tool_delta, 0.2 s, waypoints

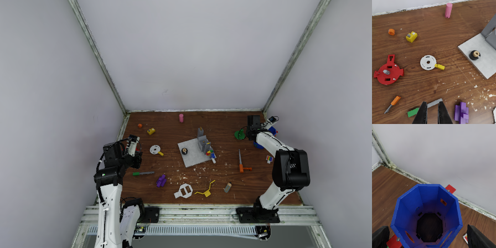R 480 747 550, 77 50 40, 46 0 -89, 94. L -250 671 367, 20 66 72, 96 0 -27, 15. Camera 910, -1 77 64, 100 2 0

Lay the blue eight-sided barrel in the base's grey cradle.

R495497514502498499501 L500500500500500500499
